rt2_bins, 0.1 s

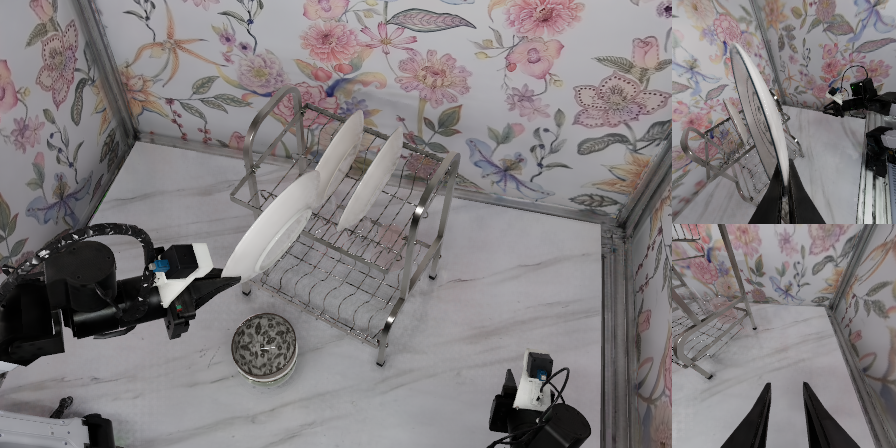R 252 -355 186, 92 9 -38, 10 -100 -1, 32. L 164 67 465, 60 -77 -21, -80 -55 -25, 5. Camera -251 -175 1204, 58 14 -80, 24 -97 0

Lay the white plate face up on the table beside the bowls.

0 128 128 128 128 128 128 166 121 125 126 131 126 123 255
